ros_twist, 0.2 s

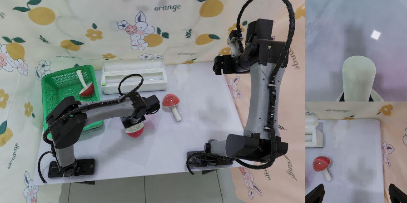R 282 -355 311, 48 1 -87, 1 -100 -1, 93. L 191 44 49, 17 23 -96, 42 -90 -14, 17. Camera -129 -44 868, 46 -3 -89, -7 -100 0

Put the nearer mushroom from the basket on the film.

right_twist: {linear: {x: 0.000, y: 0.000, z: 0.000}, angular: {x: 0.00, y: 0.00, z: 0.00}}
right_gripper: {position: 0.093}
left_twist: {linear: {x: 0.000, y: 0.000, z: 0.000}, angular: {x: 0.00, y: 0.00, z: 0.00}}
left_gripper: {position: 0.000}
